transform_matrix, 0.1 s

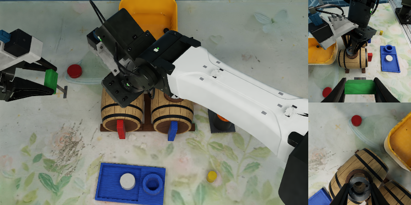R 360 78 142, 34 36 -87, 73 -69 0, 35. L 320 201 229, 6 -83 -55, -100 -1 -8, 44. Camera 11 4 730, 46 0 -89, 0 -100 0
right matrix: 0.594 0.728 0.342 0.360 0.631 -0.685 0.364 0.078 0.499 0.000 -0.866 0.142; gripper: 0.035
left matrix: -0.056 -0.997 0.055 0.320 -0.557 -0.015 -0.831 0.201 0.829 -0.077 -0.554 0.229; gripper: 0.044

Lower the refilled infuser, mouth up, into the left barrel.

right matrix: 0.587 0.727 0.356 0.362 0.630 -0.687 0.363 0.078 0.508 0.011 -0.861 0.138; gripper: 0.000
left matrix: -0.055 -0.997 0.055 0.320 -0.557 -0.015 -0.831 0.201 0.829 -0.076 -0.554 0.229; gripper: 0.000
